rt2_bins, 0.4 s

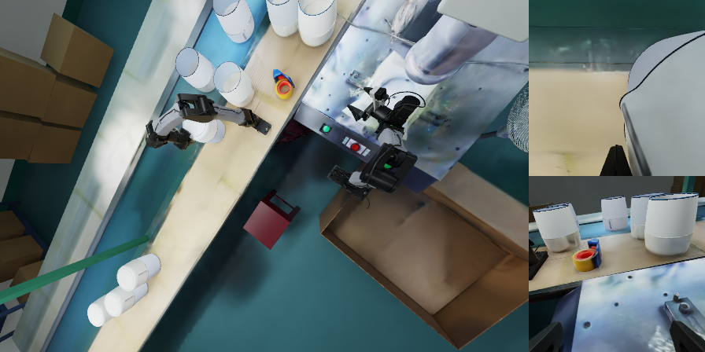R 315 -104 130, 14 98 -15, 98 -16 -11, 92. L -287 519 126, 1 0 -100, 100 0 1, 0. Camera -38 -136 982, -19 21 -96, 54 -79 -28

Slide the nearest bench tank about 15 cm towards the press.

0 128 128 128 128 128 128 0 103 129 147 129 145 128 255
